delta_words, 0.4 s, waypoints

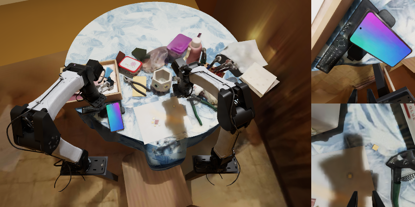R 141 775 464, -1 99 11, 99 0 12, 21. L -266 725 379, -1 100 -2, 80 -1 -60, 15. Camera 857, 1 88 48, 100 -1 0

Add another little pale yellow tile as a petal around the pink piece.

R right 22 down 23 away 46 tipaway 4 cw 10 open 1 L right 0 tipaway 0 close 1
